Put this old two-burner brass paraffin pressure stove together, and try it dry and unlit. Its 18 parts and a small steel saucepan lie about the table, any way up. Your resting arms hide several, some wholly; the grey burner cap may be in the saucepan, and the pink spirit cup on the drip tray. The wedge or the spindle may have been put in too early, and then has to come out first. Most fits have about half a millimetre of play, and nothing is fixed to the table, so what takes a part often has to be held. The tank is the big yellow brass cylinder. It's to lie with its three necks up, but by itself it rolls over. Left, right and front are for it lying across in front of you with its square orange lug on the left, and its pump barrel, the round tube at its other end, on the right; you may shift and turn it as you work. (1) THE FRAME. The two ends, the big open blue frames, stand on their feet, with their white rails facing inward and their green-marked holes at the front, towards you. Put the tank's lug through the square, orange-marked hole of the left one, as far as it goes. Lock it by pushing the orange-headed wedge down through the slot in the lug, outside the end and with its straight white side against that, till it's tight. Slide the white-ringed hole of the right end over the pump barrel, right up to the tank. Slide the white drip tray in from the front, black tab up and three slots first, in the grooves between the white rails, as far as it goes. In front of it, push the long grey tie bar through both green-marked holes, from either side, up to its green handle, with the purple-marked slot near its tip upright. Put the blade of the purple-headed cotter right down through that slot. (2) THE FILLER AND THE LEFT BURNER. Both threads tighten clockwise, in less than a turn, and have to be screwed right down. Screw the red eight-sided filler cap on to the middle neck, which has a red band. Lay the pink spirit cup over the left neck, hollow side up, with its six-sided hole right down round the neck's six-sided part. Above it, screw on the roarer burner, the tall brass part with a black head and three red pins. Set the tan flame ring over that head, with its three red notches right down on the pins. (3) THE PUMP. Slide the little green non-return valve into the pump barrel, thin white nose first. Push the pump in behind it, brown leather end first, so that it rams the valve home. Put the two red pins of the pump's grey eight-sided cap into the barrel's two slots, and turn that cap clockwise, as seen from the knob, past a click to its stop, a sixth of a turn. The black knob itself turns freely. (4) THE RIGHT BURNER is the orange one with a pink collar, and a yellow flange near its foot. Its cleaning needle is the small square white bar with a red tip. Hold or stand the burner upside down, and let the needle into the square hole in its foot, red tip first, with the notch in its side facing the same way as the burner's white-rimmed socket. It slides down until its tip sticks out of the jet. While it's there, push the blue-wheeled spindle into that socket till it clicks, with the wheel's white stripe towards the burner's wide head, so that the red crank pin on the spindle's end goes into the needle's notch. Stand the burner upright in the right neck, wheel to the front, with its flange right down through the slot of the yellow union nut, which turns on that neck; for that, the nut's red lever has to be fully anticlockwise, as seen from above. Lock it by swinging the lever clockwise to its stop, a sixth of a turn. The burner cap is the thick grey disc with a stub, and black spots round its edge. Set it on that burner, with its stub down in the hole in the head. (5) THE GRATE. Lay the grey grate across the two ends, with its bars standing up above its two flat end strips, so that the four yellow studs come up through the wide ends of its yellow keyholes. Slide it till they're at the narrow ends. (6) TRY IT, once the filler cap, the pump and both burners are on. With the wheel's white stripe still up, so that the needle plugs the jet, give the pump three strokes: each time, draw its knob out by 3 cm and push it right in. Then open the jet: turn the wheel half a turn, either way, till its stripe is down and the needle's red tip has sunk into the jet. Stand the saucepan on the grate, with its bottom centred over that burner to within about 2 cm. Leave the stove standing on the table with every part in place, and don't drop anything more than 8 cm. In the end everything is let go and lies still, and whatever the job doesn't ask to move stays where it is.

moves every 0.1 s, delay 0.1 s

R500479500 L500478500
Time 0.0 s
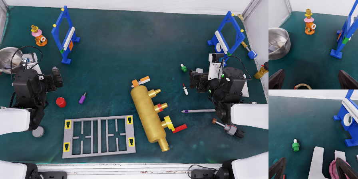C563 R579669357490548587599505509093 L424666349477543587597503524092

R500459500 L500457500
R501445500498500500500 L500444501497501500500
R503442502496501499500 L501446502494502500500
R506464494486502498500 L503473495482504500500
R509485486477502497500 L504496489472506500500
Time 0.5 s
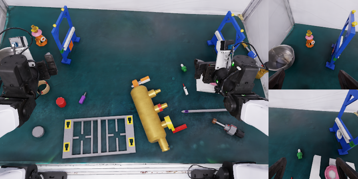C563 R579650359490546588599504509093 L424646352478540589597502523092

R512494476471503497500 L505503480468508500500
R514492469470503496500 L504500474468509499500
R513487459471503496500 L504497464468509498500
R512484452472502496500 L505493458469509497500
R509490457477502497500 L505496463476507498500
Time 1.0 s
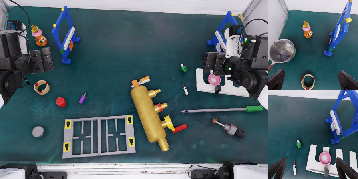C563 R583642353494568573600504505093 L426640348485566574599506514092

R508491455479501497500 L506495459478506497500
R507490453479501497500 L506494457478506497500
R507484454481501497500 L505486458480505496500
R506484466487500497500 L503487469486504497500
R505487468489500498500 L503491469488504497500
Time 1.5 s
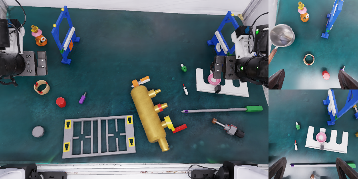C563 R586637340497583555600502502093 L428636337492582557600505507092

R504491470490500498500 L503493470488504498500
R504488472491500498500 L503489472490503498500
R503486476494500499500 L503486476493503498500
R503486480495500499500 L502489478494502498500
R502488482496500499500 L502490480494502498500
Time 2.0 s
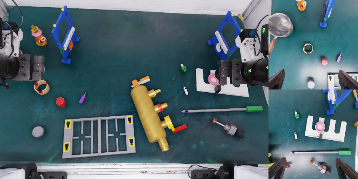C563 R587634332499589545600501501093 L429633329496588547600503504092

R502489484496500499500 L501490483495502498500
R502489485497500499500 L501490485496502498500
R502488486497500499500 L501491485496502499500
R502488487 L502491486496502499500
R502489490 L501492489
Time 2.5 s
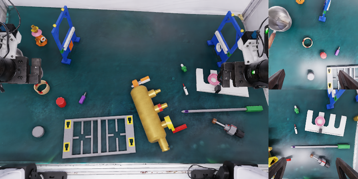C563 R587633328499591541600501501093 L429631325498591542600501503092

R502491492 L501493492
R502492494 L501495494
R502491495 L501495495
R502491496 L500495496
R501492497 L500494496
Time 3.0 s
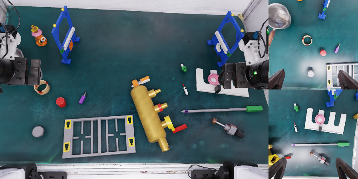C563 R587632326499592540600500501093 L429631324498592540600501502092

R501496498 L500495497
L500496498
L500498498
hold
hold
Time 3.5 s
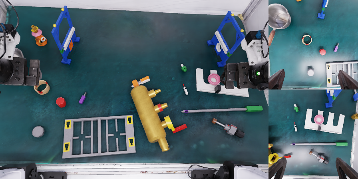C563 R588630326500591540600500501093 L430629323499592540600500501092

hold
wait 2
L508511506497503500491
L517522512494506500491
L524532517491508500495
L528539519489509500483
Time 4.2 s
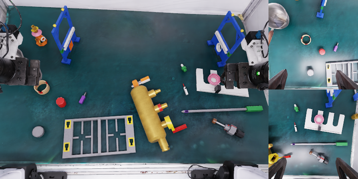C563 R588630326500591540600500501093 L432632324500593537600500498084

L528541516489509500483
L528541513489508501491
L529542510489508501483
L529543507489508502483
L528544504489507502491
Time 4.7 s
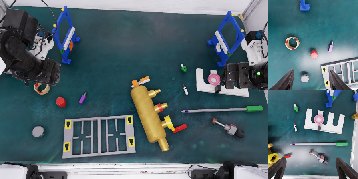C563 R588630326500591540600500501093 L443645330504597524599500484055

L528544501489507502483
L527544498489507503483
L526543496489506503491
L518534496492504503500
L514530494493503503492
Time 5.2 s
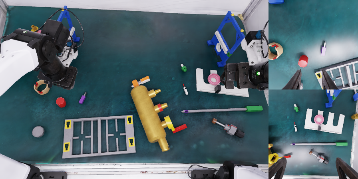C563 R588630326500591540600500501093 L454659331504599511596499472034

L512526493494502503492
L511527491493502503495
L510527490493502504500
L507524490493501504500
L506521491494501503500
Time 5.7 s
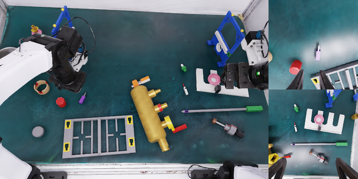C563 R588630326500591541600500501093 L458665331503600507594499467026

L505520491494501503500
L504519491494500503500
L504520490494501504500
L504519490494501504500
L502517491495500503500
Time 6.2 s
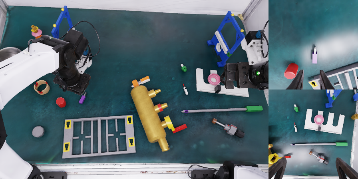C563 R588630326500591541600500501093 L461668330503600504593499464026

L500515491495499503500
L499513491495499503500
L498513491495499503500
L498512491495499503500
L498512491495499503500
L499511492496499503500
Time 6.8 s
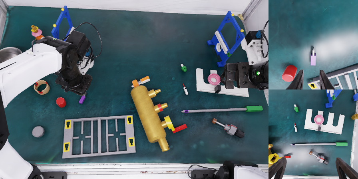C563 R588630326500591541600500501093 L462670330502600503593499464026

L499507494497499502500
L499502497
hold
hold
hold
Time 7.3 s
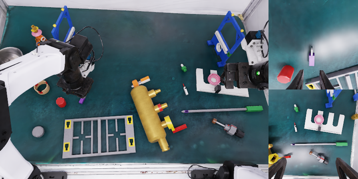C563 R588630326500591541600500501093 L462672328501600500594499465026

hold
L498507498
L498514496
L498513497
L500513501
L502512506503500499500
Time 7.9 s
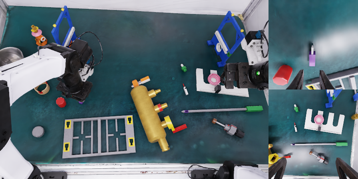C563 R588630326500591541600500501093 L461675326499600497594500465026

L502513506
L502513506
L502508506
L502508506
L502508505
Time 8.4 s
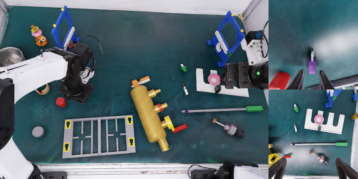C563 R588630326500591540600500501093 L461679326500600498594500465026

L501510505
L501509504
L502507505
L502504505
L501503505
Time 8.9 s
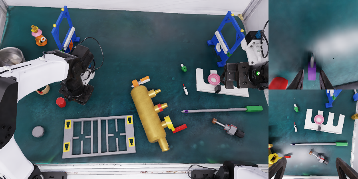C563 R588630326500591540600500501093 L461682326500600498594500465026

L501502504
L501502503
L501502503
L501501503501500500493
L501501502501500500493
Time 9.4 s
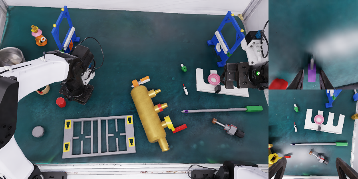C563 R588630326500591540600500501093 L461683327500600499594500465024

hold
hold
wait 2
L501500500500501500490
L500500500500501500490
L501500500500501499494
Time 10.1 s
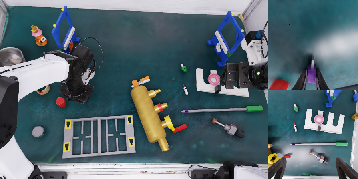C563 R588630326500591540600500501093 L461683327499600500594501465013

hold
hold
hold
L500500499500500500488
L500500499500500500488
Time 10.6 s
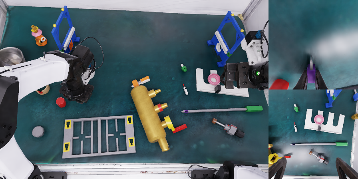C563 R588630326500591540600500501093 L461683327499600500594501465012

L500501499499500500489
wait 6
L499490502
L497481504
L487480515
L480482524
L474488526
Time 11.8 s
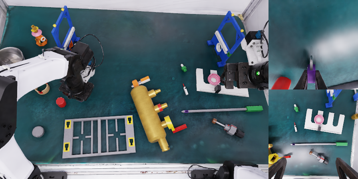C563 R588630326500591540600500501093 L460680330500600500594500465011

L474494520
L478495514
L482494512
L484493512
L487493510
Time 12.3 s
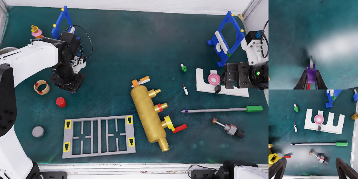C563 R588630326500591540600500501093 L452680337500600499594500465011

L488493509
L489493508
L489492508
L489492508
L490493507
